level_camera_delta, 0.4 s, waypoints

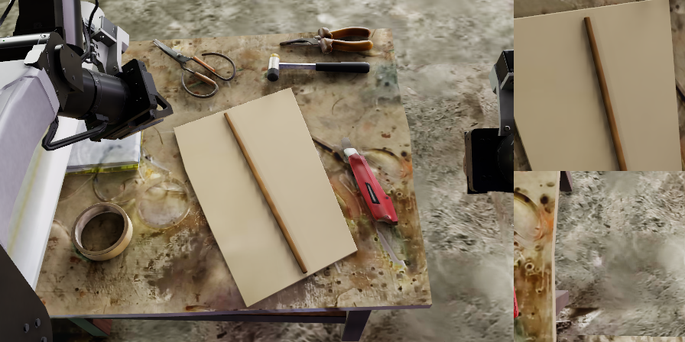R 238 539 319, 2 88 48, 100 -1 -2, 51. L -174 541 423, 41 81 42, 86 -49 12, 15. Camera 720, -7 86 51, 100 8 0

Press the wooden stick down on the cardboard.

R500500500500500500501 L500500500500500500537
